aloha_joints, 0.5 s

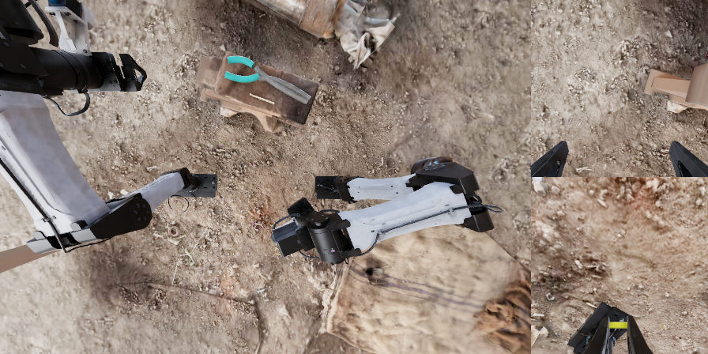R joints 113 74 63 -77 -1 -14, -83 -110 145, -3 2 -100, 80 60 -1, 18. L joints 14 75 93 -81 6 12, 272 350 304, 45 1 -89, 2 -100 0, 94. Camera 47 7 718, -3 0 -100, 2 -100 0
[0.246, 1.308, 1.621, -1.421, 0.108, 0.202, 1.00, 1.972, 1.293, 1.098, -1.344, -0.011, -0.241, 0.19]

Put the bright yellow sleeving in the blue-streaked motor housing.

[0.246, 1.308, 1.621, -1.421, 0.108, 0.202, 1.00, 1.554, 1.139, 1.094, -1.460, -0.008, -0.460, 0.00]
